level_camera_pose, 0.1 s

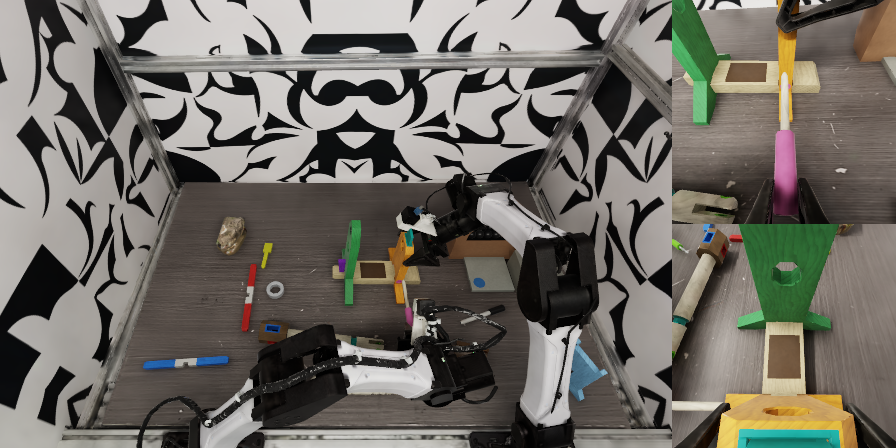R 167 755 540, -76 65 -2, -4 -2 100, 79. L 165 801 354, -5 53 85, 100 6 3, 15. Camera 882, 0 78 63, 100 0 0
R542689385424565498496498600079 L541700339495553585600506503015

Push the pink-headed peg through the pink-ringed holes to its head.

R543688385425566498497499600079 L541700339495553585600506503000
